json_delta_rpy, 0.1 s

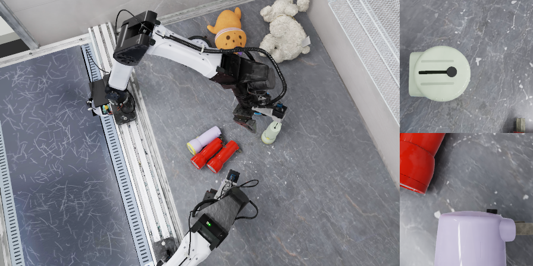R 214 -148 72, 32 40 -86, 75 -67 -3, 37. L 395 26 114, 27 -50 -82, -79 -60 10, 69. Camera 112 -235 1051, 10 29 -95, 94 -33 0

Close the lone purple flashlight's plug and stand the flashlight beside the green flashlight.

{"right": {"position": {"x": 3.5, "y": 6.8, "z": 7.1}, "rotation": {"roll": 2.0, "pitch": -0.3, "yaw": 2.9}, "grip": 0.00}, "left": {"position": {"x": -7.4, "y": 2.5, "z": 2.2}, "rotation": {"roll": -3.0, "pitch": -1.1, "yaw": -1.1}, "grip": 1.00}}
